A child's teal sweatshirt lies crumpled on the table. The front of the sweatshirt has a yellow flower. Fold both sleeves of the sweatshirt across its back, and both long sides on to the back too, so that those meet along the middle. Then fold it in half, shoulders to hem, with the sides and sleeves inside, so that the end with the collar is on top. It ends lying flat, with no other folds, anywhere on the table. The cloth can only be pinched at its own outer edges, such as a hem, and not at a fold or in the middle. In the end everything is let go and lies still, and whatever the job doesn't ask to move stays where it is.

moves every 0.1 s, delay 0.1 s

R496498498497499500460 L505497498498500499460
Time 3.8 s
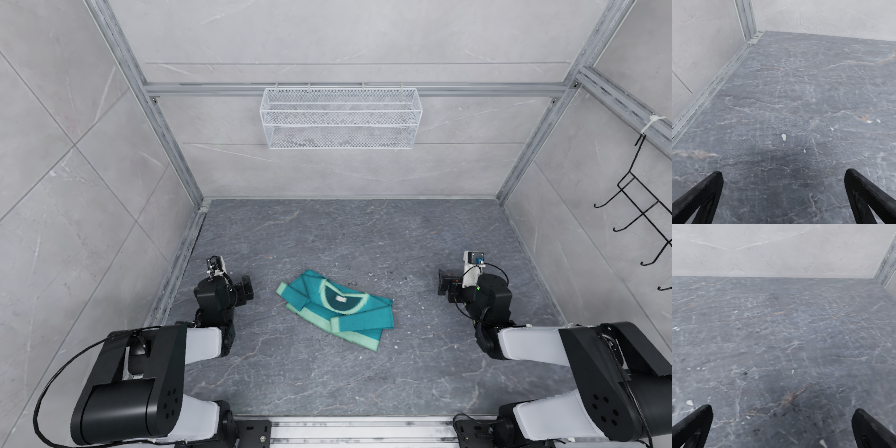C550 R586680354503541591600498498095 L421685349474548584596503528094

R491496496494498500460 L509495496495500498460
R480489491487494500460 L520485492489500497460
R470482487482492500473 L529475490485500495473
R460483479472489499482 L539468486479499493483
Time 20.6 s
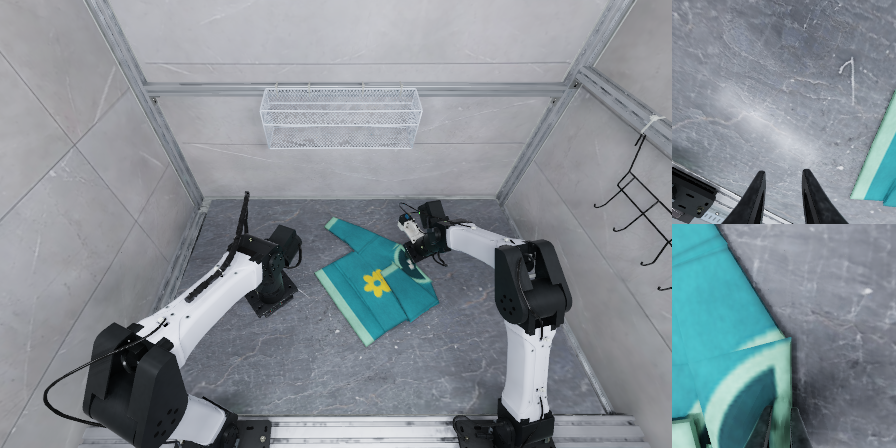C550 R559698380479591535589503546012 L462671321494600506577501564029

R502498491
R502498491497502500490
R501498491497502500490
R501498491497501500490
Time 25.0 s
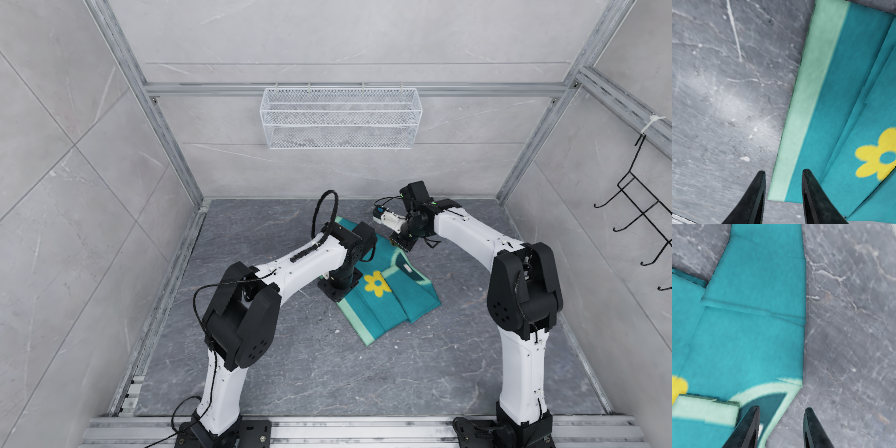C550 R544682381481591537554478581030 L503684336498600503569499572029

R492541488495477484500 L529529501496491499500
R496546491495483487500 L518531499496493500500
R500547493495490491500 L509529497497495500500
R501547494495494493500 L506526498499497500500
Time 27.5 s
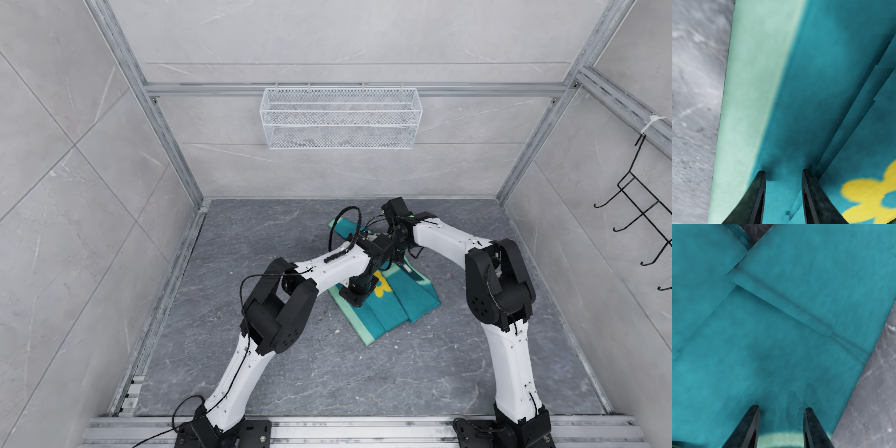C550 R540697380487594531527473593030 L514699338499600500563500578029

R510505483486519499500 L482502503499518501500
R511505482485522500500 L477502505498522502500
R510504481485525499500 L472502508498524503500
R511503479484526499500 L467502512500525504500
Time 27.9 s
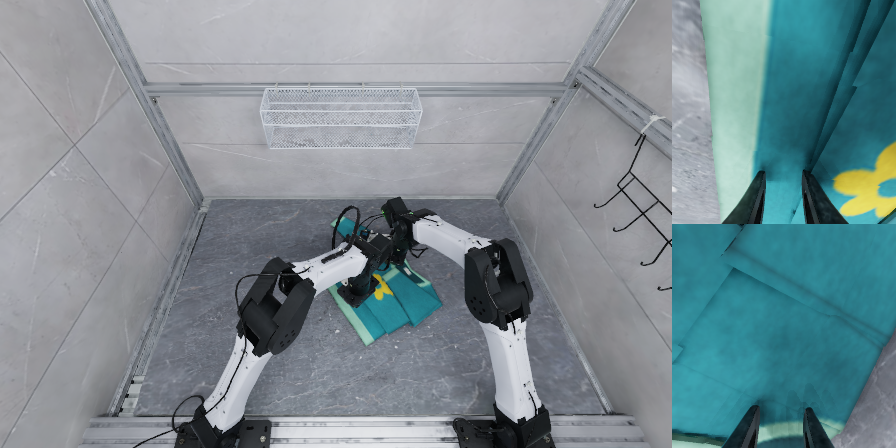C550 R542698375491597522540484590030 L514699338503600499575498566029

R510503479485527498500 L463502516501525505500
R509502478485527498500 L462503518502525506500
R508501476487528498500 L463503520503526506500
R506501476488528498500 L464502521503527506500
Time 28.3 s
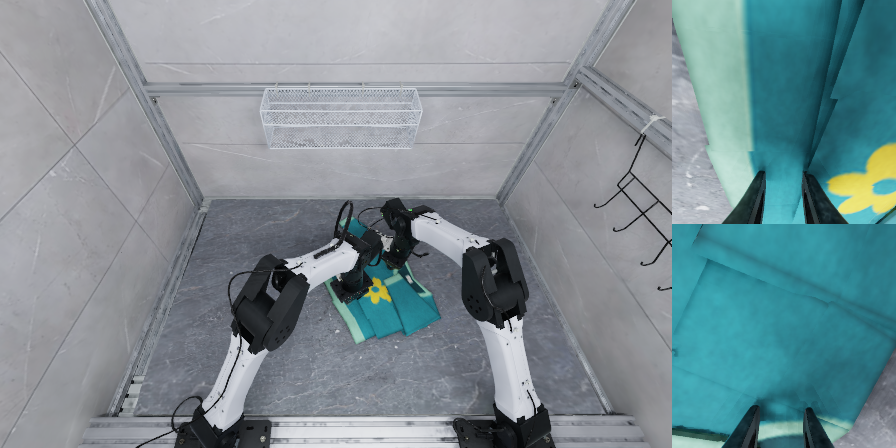C550 R544698369496599510560495580030 L510699340505600497588497547029

R504500475491529498500 L464503523503528507500
R502500474493529498500 L464503525504528507500
R501499472495530499500 L466503527504528507500
R501499472497531499500 L469503529505529506500
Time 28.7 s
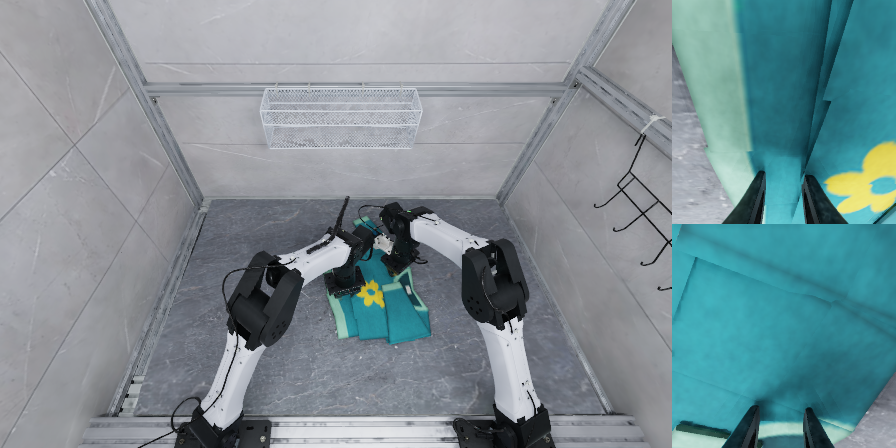C550 R545699362499600502578499562030 L505698342505600496597496523028

R499499473498531500500 L472503530505529506500
R497499476500531501500 L475503530505530506500
R494499477501531501500 L478503531505530505500
R492499478501531501500 L480503532506530505500
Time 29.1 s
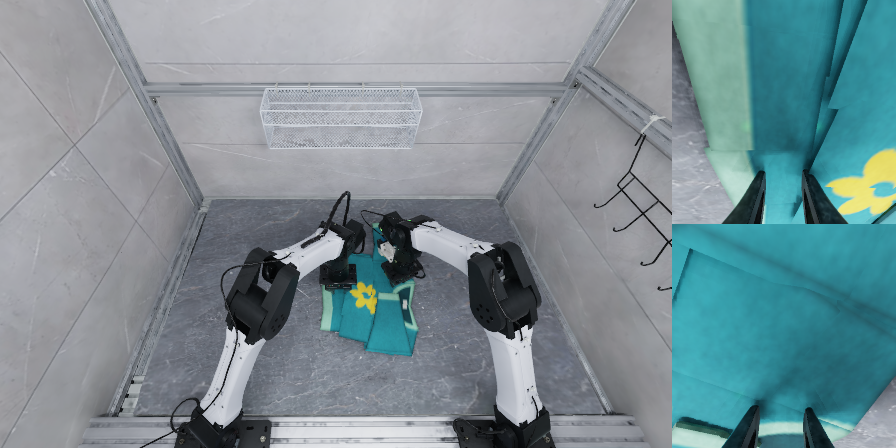C550 R546699353501600499592499539030 L501698346504600494600496496028

R490498479501531501500 L482503533507530505500
R489498479501531501500 L484503534507529504500
R487498480502532501500 L486503534509529503500
R486498481502532501500 L487503535510529502500
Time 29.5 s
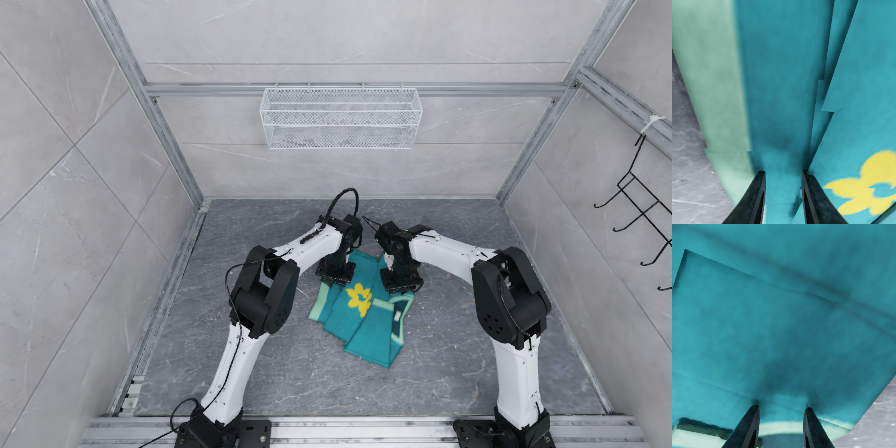C550 R543699344502600498599498513030 L499698350502600493595496469028

R485498482502531502500 L490503535512529501500
R484498483503531502500 L492503537514528500500
R483498484503531502500 L495503538516528499500
R481498485502531502500 L498503540518527498500
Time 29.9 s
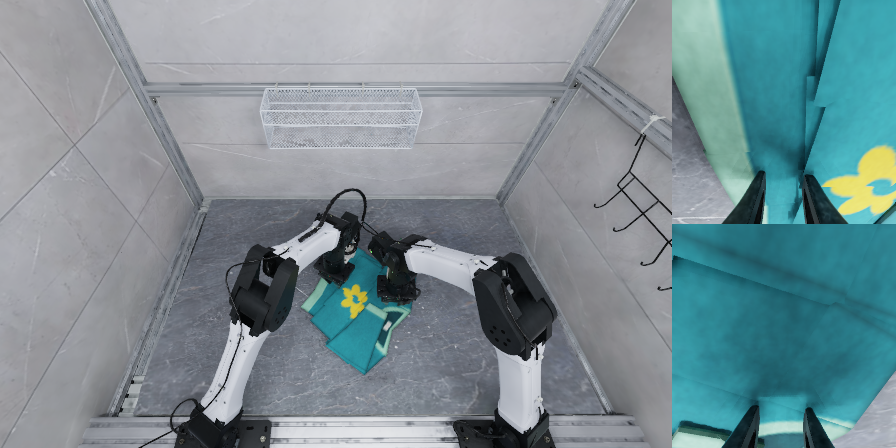C550 R539699336502600498599497487030 L498698352502600494583495445028

R480498486502531502500 L501503541520527498500
R480498486502531502500 L504503544522527497500
R478498486502531502500 L507503546523527496500
R477498487503531502500 L510503549525528495500
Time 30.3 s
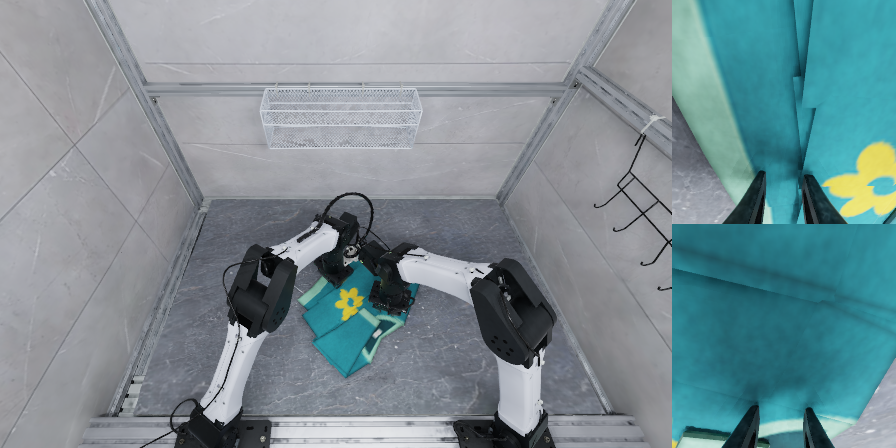C550 R534699330503600497593496462030 L498699352503600496567495426028

R476498489503532502500 L514502551526528495500
R475498489503532502500 L518503553528528494500
R476498492503530502500 L521502555528527494500
R477498495503528503500 L524502556529525493500
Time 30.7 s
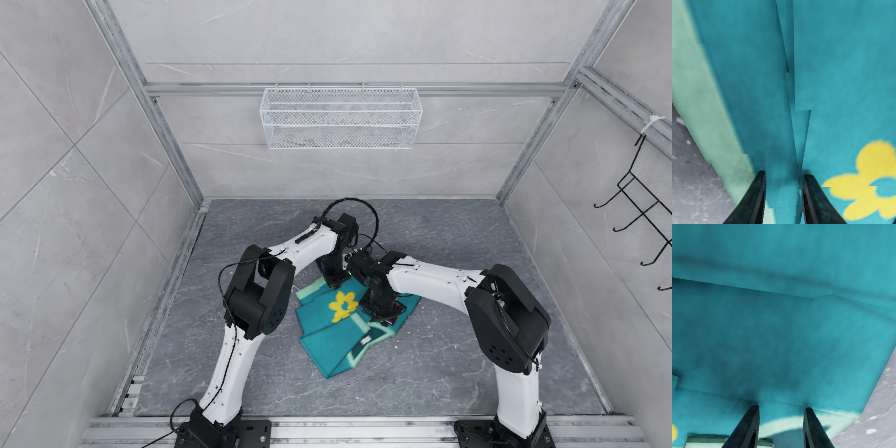C550 R528699324504600497580495440030 L497699352504600499546497411028

R481498500503523503500 L525502557528520492500
R483498504503519503500 L526502557527516490500
R486498507502513503500 L526502557526511490500
R488498509503508503500 L526502557525508489500
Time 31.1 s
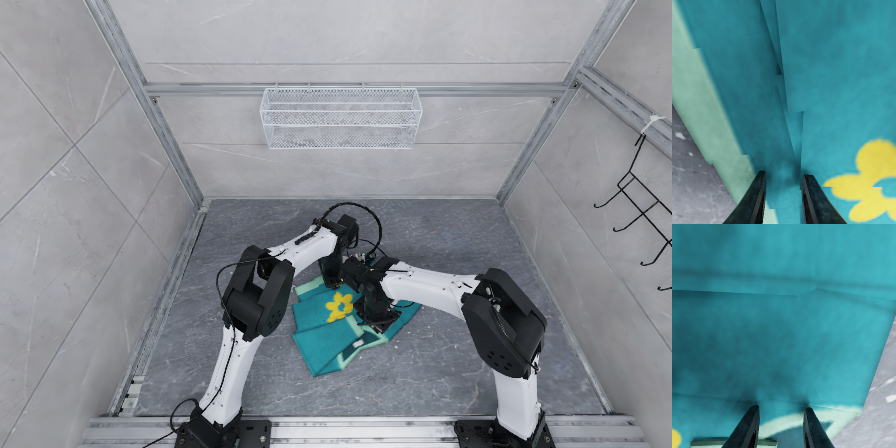C550 R525699321504600498567495426030 L497699352503600501531500405028

R489498509503505504500 L526502556524505489500
R490498509503504504500 L525502555524504489500
R490498509503503504500 L525502554523504489500
R490498508502503503500 L525502553523503489500
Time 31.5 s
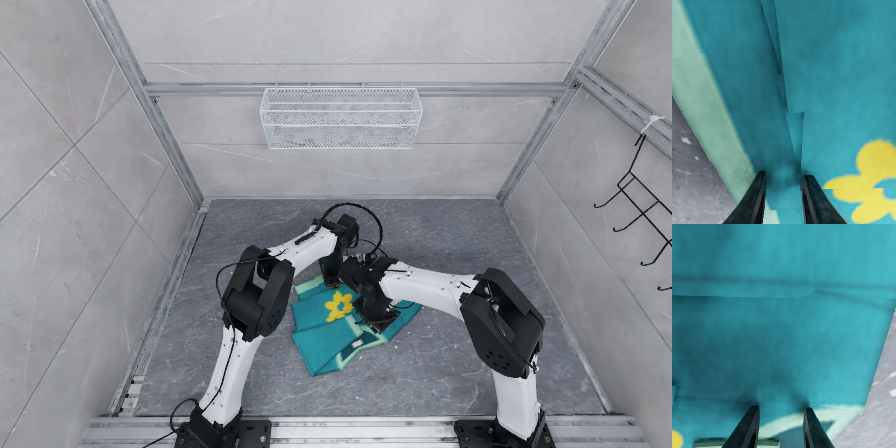C550 R524699321504600498564496423030 L499699355505600505528503404028

R492498507502502503500 L518503542518502492500
R495498504 L506505524510501497500
R498498501 L501506514505501500500
R500498500 L498506507
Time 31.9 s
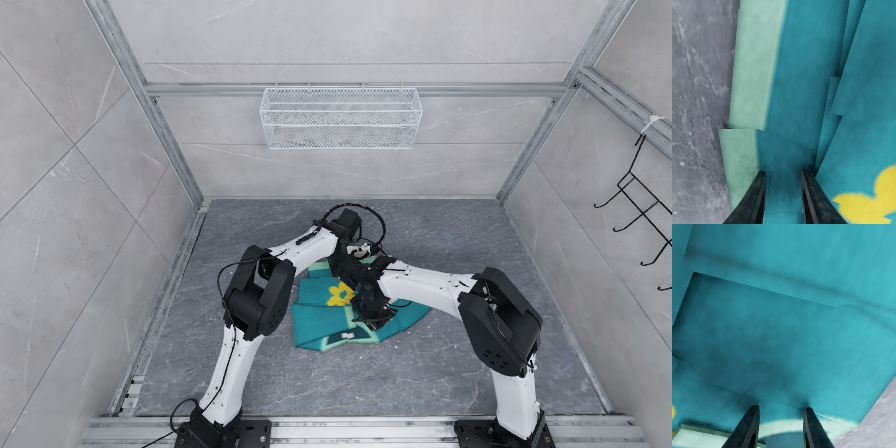C550 R522699323501600500563499422030 L505698366515597522527517405028

R500498499 L496507502
L495507499
L494507498498500503500
L494507498498500503500
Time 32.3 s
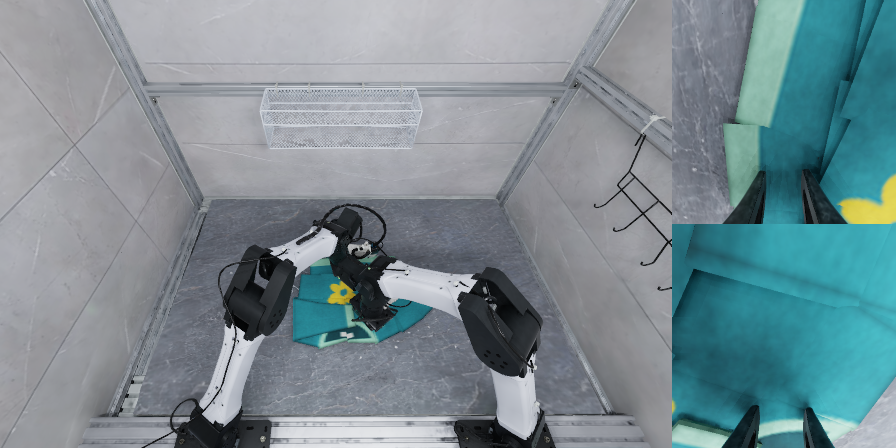C550 R522699323501600500563499422030 L506698367516596524526520406028

L494507497498500503500
L494507497497500502500
L494507497497500502500
L494507496497500502500
L494507497497500503500
L493507497497499503500
L493507497497499503500
L494507497497499502500
L494507496497500502500
L494507496497500502500
R502493500 L493502496497499503500
R503486500 L493497496497499503500
R513476503503495500500 L491488493498495502500
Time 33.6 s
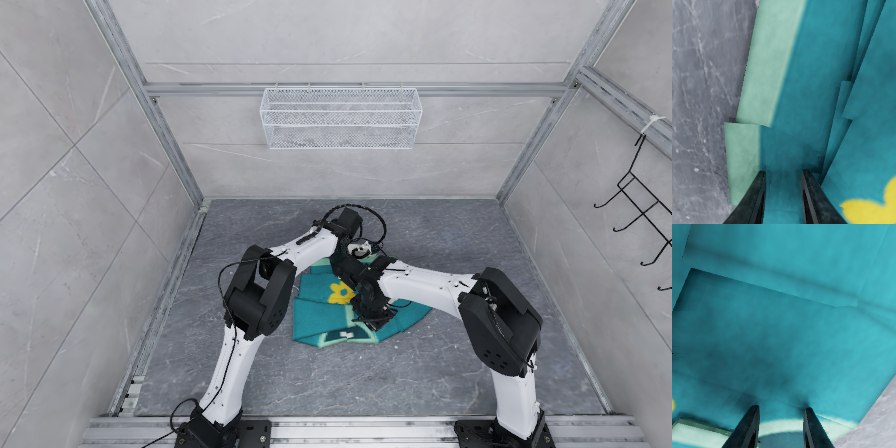C550 R522698323501600499563499422030 L506698368516596525526520406028

R522466508507491501500 L489479489498491501500
R541463514513484502500 L484473483500482499500
R560467519517478500500 L479466477502475498500
R563478530521473497500 L478462475505468496500
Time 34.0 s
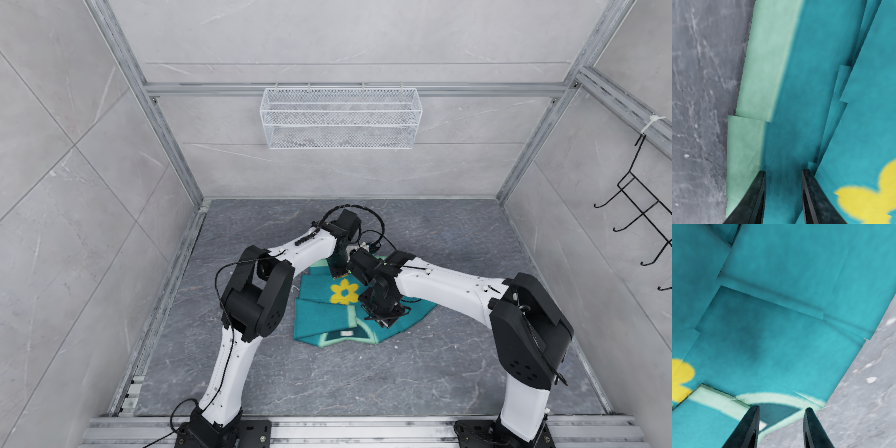C550 R529689323498600504569505428030 L502698364512597523534518408028

R554485542525468495500 L482457480509465493500
R532494556528464491500 L490455482512463490500
R518500566530463487500 L494455483514462489500
R504502576533463483500 L504460479515462487500
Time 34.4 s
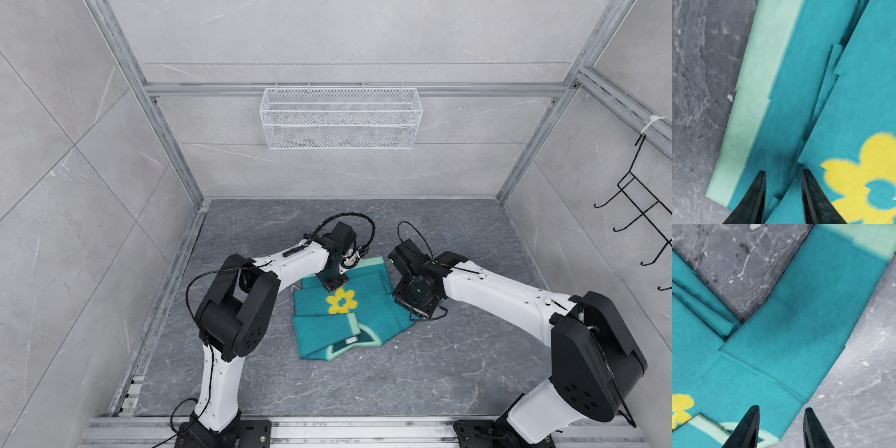C550 R547685331497598521585513449030 L495694352504596526560519422028

R497504582534464481500 L512465475516462485500
R495507579533468481500 L520469470517461483500
R496504575531472482500 L524470469518461481500
R497498562527479487500 L526471470519460480500
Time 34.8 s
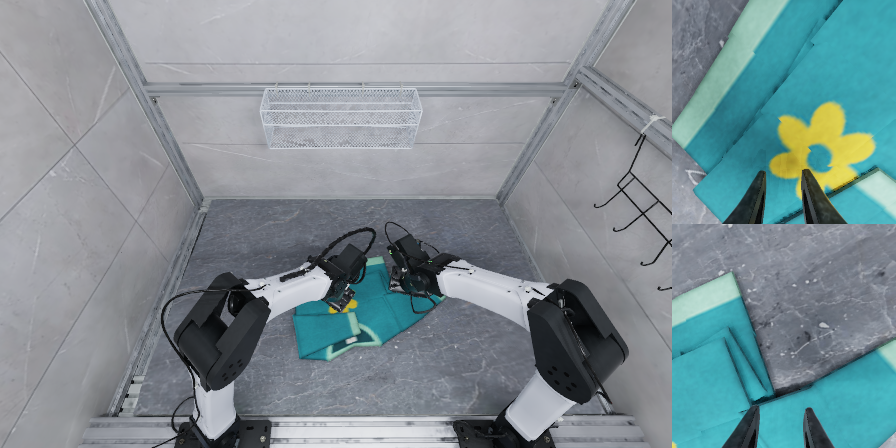C550 R546689349499590544599509486030 L498693338500594535582520446028

R497493551523484490500 L525471470520459479500
R498492536517491494500 L522472475519460479500
R500493526512495496500 L519472478518463480500
R501496519509499497500 L512472488515469483500
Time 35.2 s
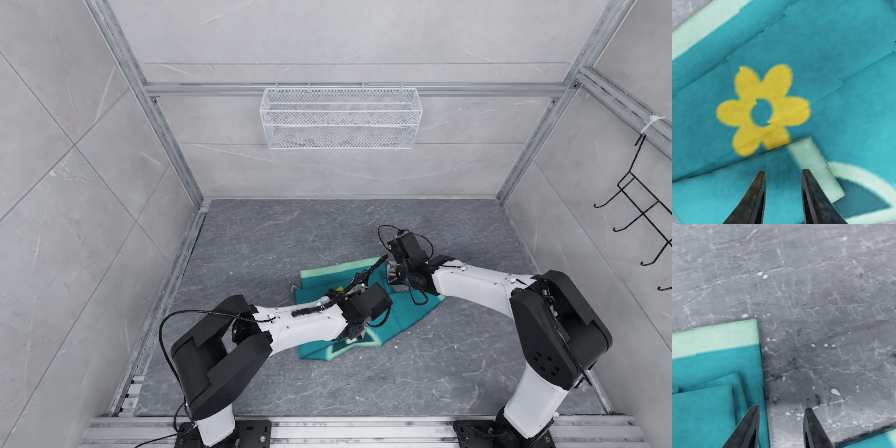C550 R545689360497582557600502503030 L506692324499589546596514475028

R503497516508500498500 L507473495513475486500
R503498514507501499500 L501475502510482490500
R503498513506502499500 L498477505508488493500
R502498511505502499500 L497478507507492496500
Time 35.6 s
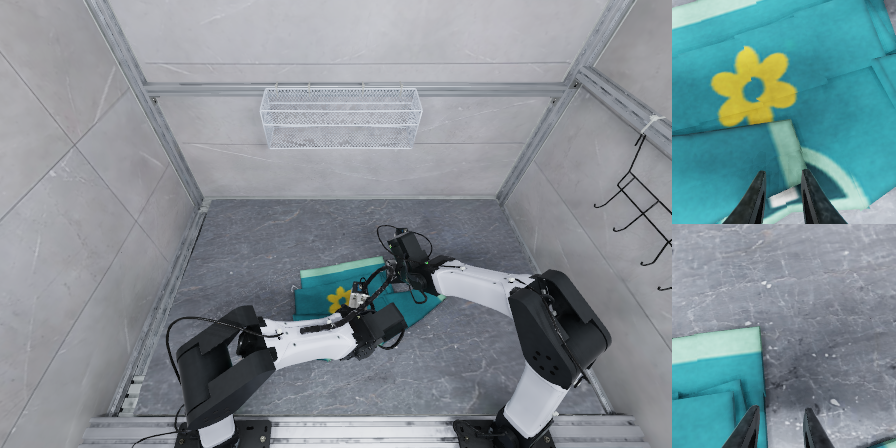C550 R545688362497580560600500505030 L510691319498585552600505496028

R501498509504501500500 L497478507506495497500
R500497506503501501500 L497479506505496497500
R499497504 L497479506505497498500
L499480505504498498500
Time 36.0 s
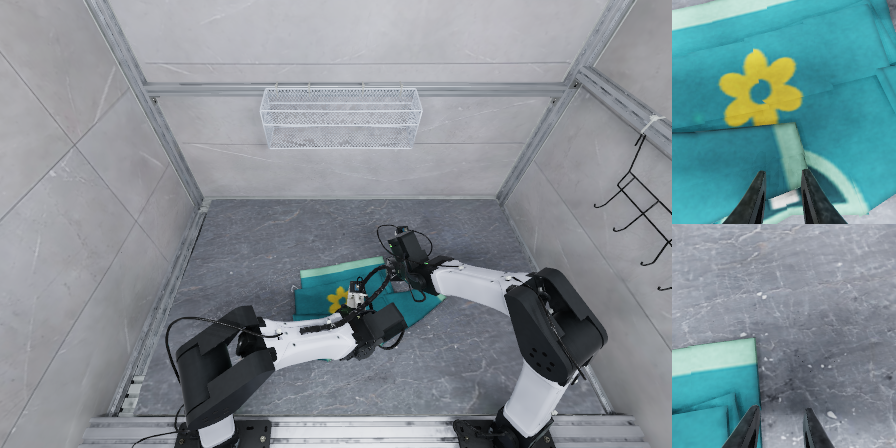C550 R546688364498578563600499504030 L509690320496584554600504500028

L501484504504498498500
L502490503
L503495503
L503497502
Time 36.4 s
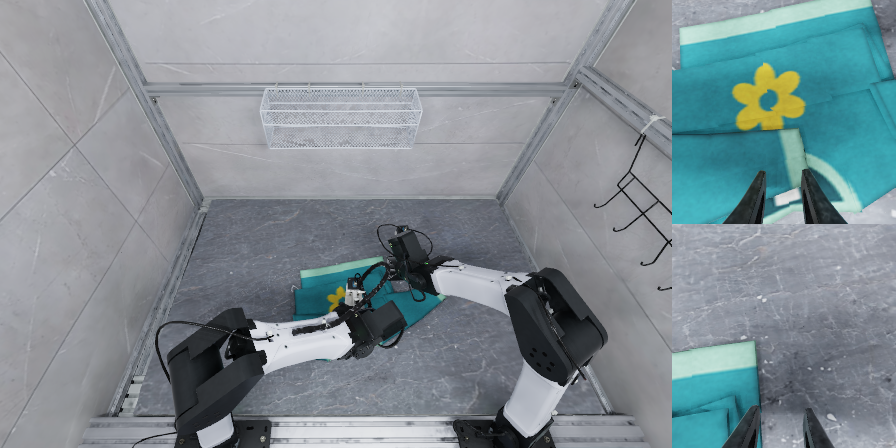C550 R546688364498577563600499504030 L508686321496582557600503502028

L503498501
L502499500
hold
hold
